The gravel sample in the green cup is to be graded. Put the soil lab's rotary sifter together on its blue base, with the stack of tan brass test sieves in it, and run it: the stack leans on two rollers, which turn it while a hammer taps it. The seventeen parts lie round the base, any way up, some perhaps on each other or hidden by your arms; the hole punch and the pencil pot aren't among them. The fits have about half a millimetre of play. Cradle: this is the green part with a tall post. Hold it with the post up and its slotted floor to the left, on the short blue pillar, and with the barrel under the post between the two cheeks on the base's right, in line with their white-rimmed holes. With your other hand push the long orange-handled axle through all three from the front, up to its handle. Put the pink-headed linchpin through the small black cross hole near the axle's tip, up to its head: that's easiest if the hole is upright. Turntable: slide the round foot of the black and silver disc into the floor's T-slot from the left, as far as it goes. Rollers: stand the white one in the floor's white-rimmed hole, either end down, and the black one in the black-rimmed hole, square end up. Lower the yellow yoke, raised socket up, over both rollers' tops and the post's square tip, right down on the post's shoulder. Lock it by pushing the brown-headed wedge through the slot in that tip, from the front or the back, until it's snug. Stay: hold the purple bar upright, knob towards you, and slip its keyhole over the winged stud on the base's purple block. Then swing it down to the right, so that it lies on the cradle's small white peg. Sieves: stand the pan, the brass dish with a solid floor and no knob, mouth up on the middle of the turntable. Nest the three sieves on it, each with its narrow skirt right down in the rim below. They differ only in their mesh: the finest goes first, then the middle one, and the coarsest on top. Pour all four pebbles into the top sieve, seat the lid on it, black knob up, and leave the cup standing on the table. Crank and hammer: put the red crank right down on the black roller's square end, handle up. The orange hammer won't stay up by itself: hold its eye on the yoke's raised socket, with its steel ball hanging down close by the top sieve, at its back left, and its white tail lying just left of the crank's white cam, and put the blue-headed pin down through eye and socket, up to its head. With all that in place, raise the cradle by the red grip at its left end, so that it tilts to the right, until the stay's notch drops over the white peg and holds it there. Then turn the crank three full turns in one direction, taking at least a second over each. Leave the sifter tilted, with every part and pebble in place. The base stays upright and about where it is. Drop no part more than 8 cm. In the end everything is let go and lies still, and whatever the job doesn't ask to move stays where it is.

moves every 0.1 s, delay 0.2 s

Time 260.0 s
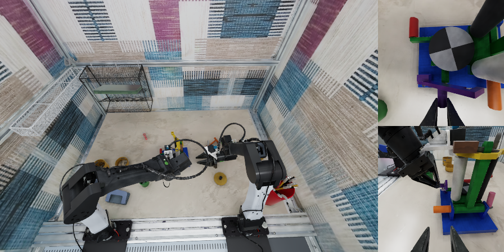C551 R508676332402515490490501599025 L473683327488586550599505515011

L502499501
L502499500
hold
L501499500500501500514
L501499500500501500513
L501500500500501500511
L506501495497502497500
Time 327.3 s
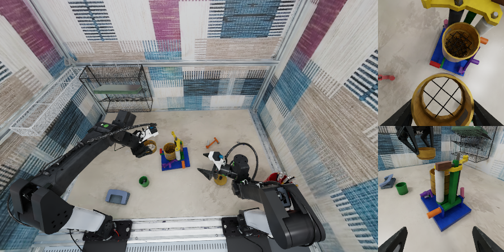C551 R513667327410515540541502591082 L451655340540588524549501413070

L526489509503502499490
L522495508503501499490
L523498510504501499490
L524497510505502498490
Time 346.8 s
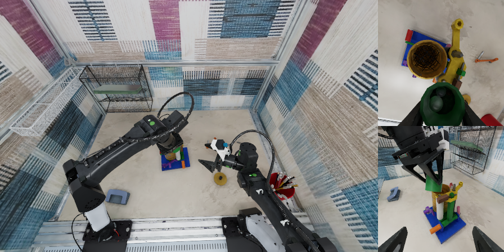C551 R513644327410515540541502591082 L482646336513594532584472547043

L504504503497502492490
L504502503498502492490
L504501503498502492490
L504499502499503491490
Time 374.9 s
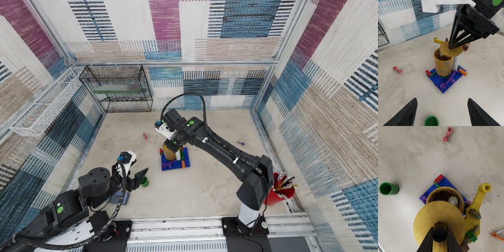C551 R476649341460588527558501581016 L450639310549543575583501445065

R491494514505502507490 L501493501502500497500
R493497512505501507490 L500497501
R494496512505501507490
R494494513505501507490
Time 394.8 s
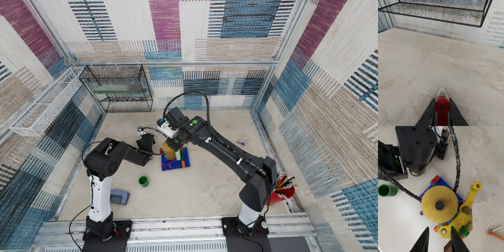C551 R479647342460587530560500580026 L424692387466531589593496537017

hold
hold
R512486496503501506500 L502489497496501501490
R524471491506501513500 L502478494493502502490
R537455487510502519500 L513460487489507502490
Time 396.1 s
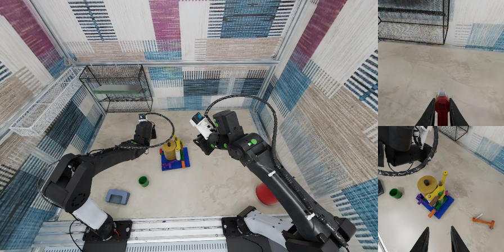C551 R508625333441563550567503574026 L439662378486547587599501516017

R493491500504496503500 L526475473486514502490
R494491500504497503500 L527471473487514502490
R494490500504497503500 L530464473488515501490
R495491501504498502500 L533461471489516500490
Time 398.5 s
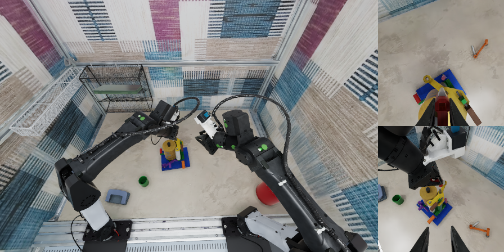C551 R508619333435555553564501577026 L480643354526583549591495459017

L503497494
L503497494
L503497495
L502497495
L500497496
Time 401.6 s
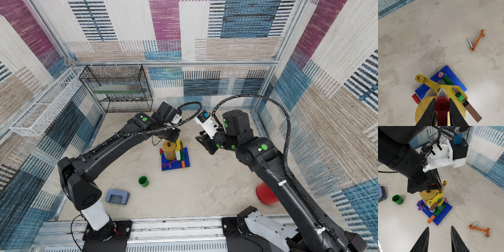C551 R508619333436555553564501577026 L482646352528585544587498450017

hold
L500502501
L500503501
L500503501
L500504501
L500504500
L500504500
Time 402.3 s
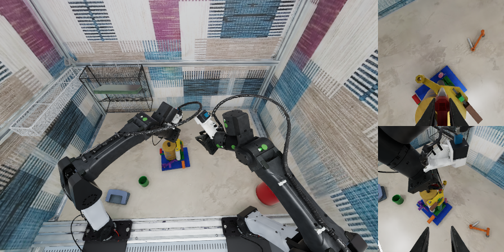C551 R508619333436555553564501577026 L482645352528585545587498450017

L500504499
L500504499
L500504499
L500503499
hold
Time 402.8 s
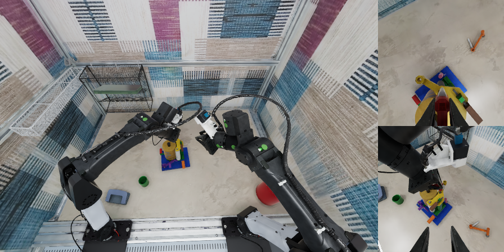C551 R508619333436555553564501577026 L482646352528585545587498450017

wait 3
L500503500499500501490
L500506500
L500506500
L500504500
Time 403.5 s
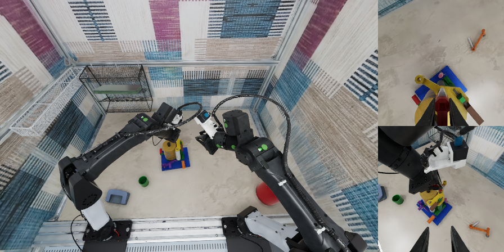C551 R508619333436555553564501577026 L482647352528585544587498450017

hold
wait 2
L500504500499500502490
L500507500499501503490
L500506500
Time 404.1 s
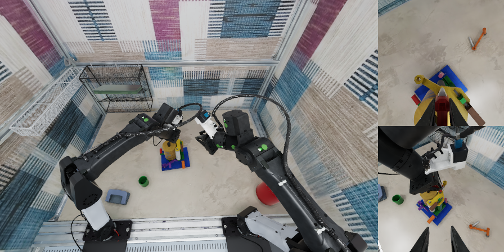C551 R508619333436555553564501577026 L482647352527585544587498450017

L500502499
hold
L499498498
L499498499
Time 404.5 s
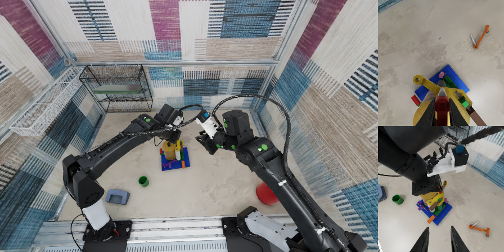C551 R508619333436555553564501577026 L482650353526586543586499449017

L499498498
L500498498
L500498499
L499498499
L499498500
L500497500
L500497500
L500498500
L501500501
L501503501
L501504501
L500507501500500501490
L500510501
L500512501499501502490
L500512501
L500510501
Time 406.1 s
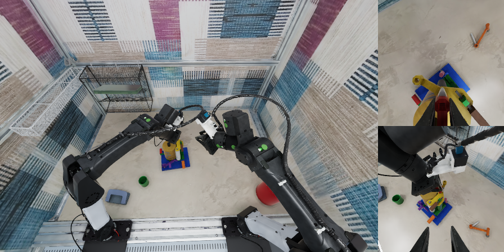C551 R508619333436555553564501577026 L482650352526587542586499449017

L500510501
L500510501
L500509500
L500509500
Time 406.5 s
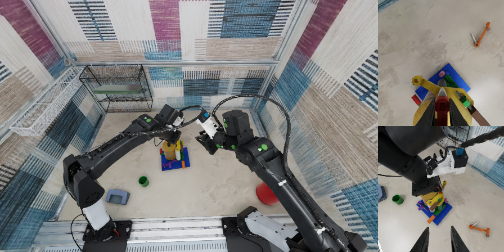C551 R508619333436555553564501577026 L482651352525587542586500448017

L500509500
L500507501
L500503501
hold
hold
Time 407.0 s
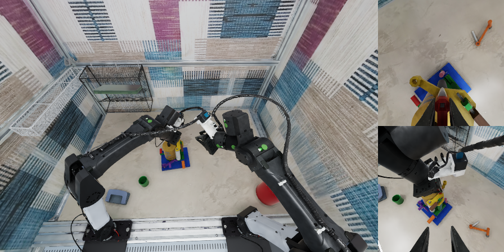C551 R508619333436555553564501577026 L482652353525587542586500448017

hold
L500501500500499500514
L500501500500499500513
L499501500500499500511
hold
L499498500
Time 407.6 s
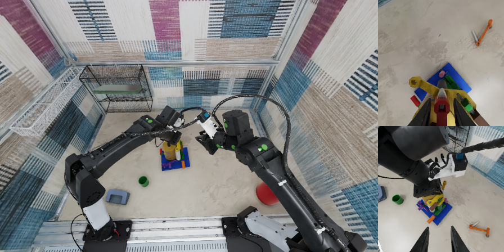C551 R508619333436555553564501577026 L482653353525588541586500448029

L500497500
L500497500
L500497501
L500497501
L500497500
L500497500
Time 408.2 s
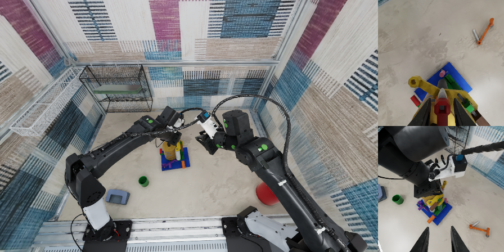C551 R508619333436555553564501577026 L482654353524588541586501449029

L500497500
L500498500
L500498500
L500498500
L499498500
L500498500
L500498499
L500498499
R508511508503502498506 L496491494500500500500
R516522515506504496506 L493484489499500501500
R519525519509505496500 L491480486
R522522522511505496500 L491475485
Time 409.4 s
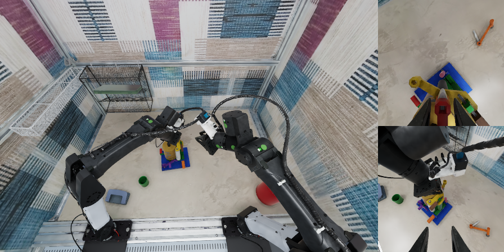C551 R509622333436556553564501577029 L482653352524588542586500449029

R521516523514505496500 L494470487
R521515523514505496500 L496469488501501499500
R522518523513505496500 L497477490
R523518524513505496500 L497487492
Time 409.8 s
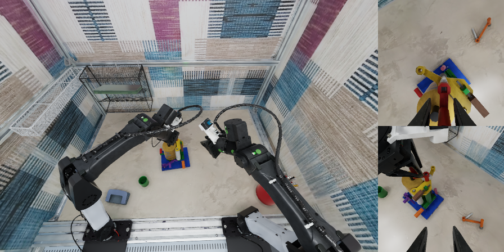C551 R516635337443559557568495573031 L480647349524588541586501449029

R523518524512505496500 L498493495
R522518524512505495500 L500494497
R522518524512505495500 L500494497
R522519525512505494500 L500494498
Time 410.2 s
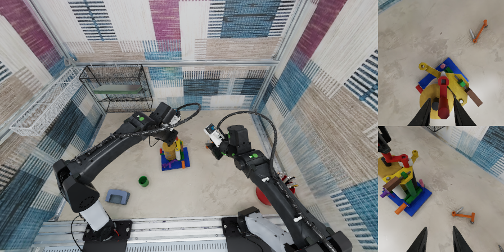C551 R523646342450559563572487569031 L479644348524588541586500449029

R523523525510506494500 L501495498
R523524525510506494500 L501496499
R523524524509506494500 L501497499
R524524523509505494500
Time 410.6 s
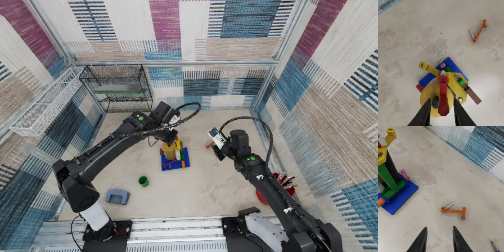C551 R531658347458559569575479563031 L479643347524588541586500449029

R524524523508505493500
R524524522508505493500
R522525523507505493500
R522525523507505494500
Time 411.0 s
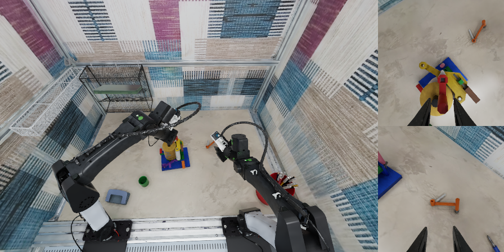C551 R538669352466561572576473559031 L479642347524588541586500449029

R521522522507505494500
R516512518507504496500
R511507519507503497500
R508505520507502497500
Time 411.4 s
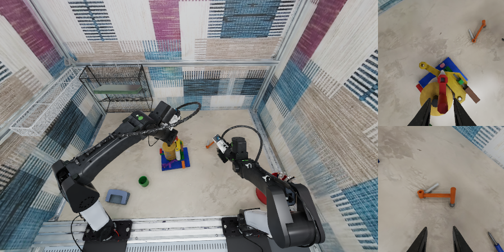C551 R543681355473563573577469556031 L479642347524588541586500449029

R508507519506502497500
R508506517505502498500
R507502516505502498500
R507500515505502499500
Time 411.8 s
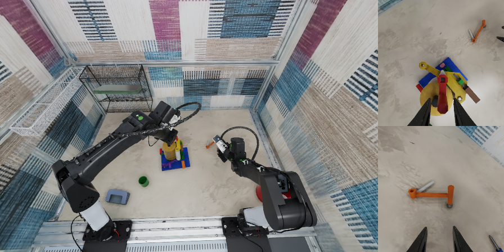C551 R544684359474562574577467555031 L479642347524588541586500449029

R506500514505502499500
R506499514505502499500
R506499515504502499500
R506498514504502499500
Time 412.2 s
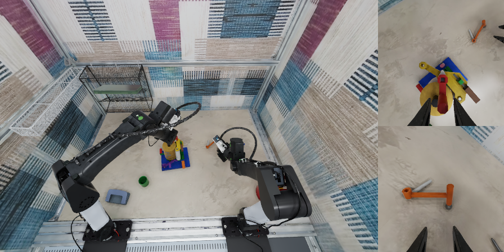C551 R545687360476562575577466554031 L479642347524588541586500449029

R505495513504502499500
R505492512505501499500
R504490512505501499500
R504491511505501499500
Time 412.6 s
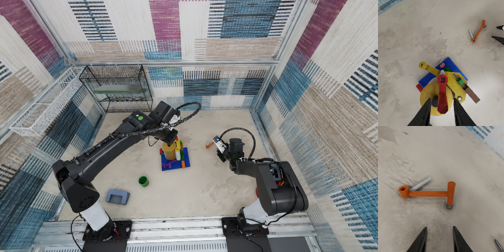C551 R545689361477562575577465553031 L479642347524588541586500449029

R504491511504501500500
R504492509504501500500
R503495506
R501499502
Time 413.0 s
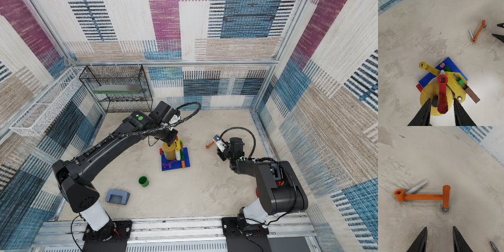C551 R546687364477560577577463551031 L479642347524588541586500449029

hold
hold
hold
hold
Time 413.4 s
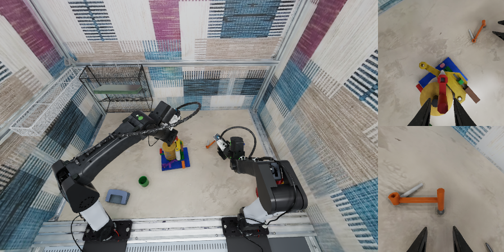C551 R546687364478559578577462551031 L479642347524588541586500449029

R498505507
R497509514
R496511518
R495508516501500499500
R496502511
R497501510
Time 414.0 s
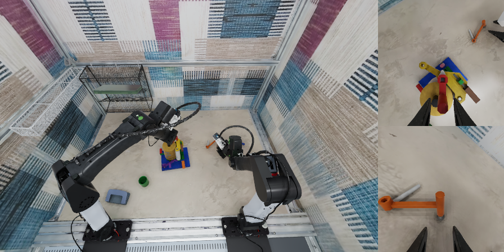C551 R546691368478560577577463551031 L479642347524588541586500449029

R496502509
R495504508
R495505506
R494505506
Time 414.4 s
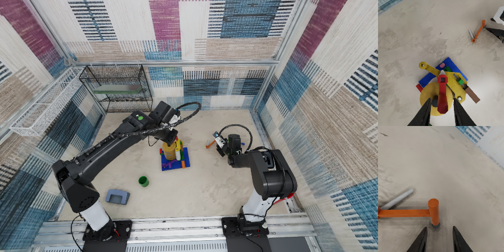C551 R546692371479559578578462550031 L479642347524588541586500449029

R493505506
R493503505
R494501502
R495499501
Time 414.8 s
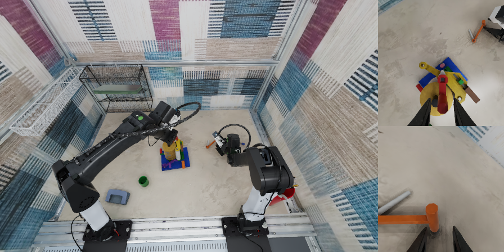C551 R546694373479559578578462550031 L479642347524588541586500449029

R495499500
R495500500
R495500500
R496500500
hold
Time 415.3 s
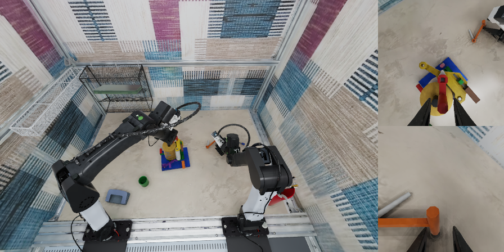C551 R545694374479559578577461550031 L479642347524588541586500449029

hold
hold
R500500500499500501468
R500500500499500500468
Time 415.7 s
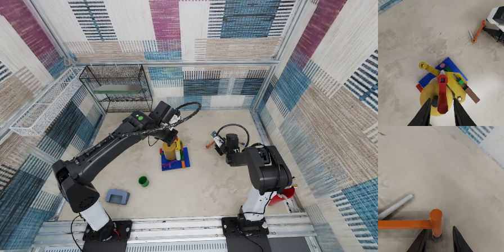C551 R545694374479559578577461550031 L479642347524588541586500449029

R500501499499500500487
R500502498498500500490
R500502498498500500490
R500502498498500500490
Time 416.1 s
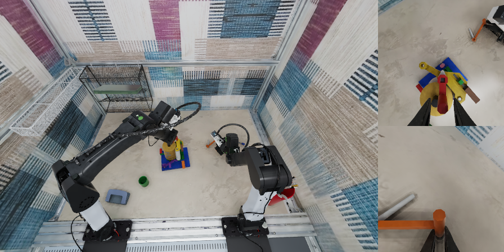C551 R545693374479559578577461550011 L479642347524588541586500449029

hold
hold
hold
hold
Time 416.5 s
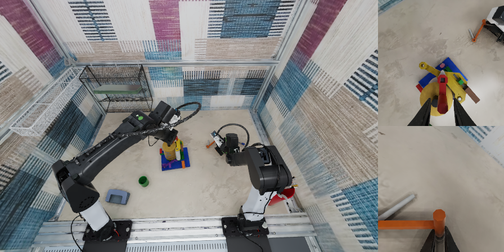C551 R545694374479560577577462551011 L479642347524588541586500449029

L499497498501502502500
L498493496502504503500
L497490495502506504500
L495489493502506505500
L493487491502507506500
L491487490502508508500
